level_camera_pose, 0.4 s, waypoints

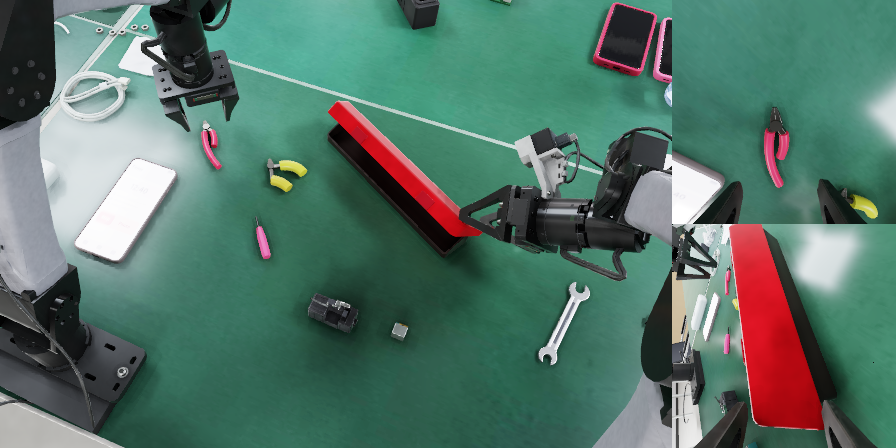R 199 624 379, -73 56 39, 66 72 20, 55. L -183 636 558, 1 100 0, 95 -1 32, 57. Camera 696, 1 86 51, 100 -2 0
R550656345427556539566572520055 L454659389501600500595499532057

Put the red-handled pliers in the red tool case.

R550657344427557538567572520074 L454659389501600500595499532056
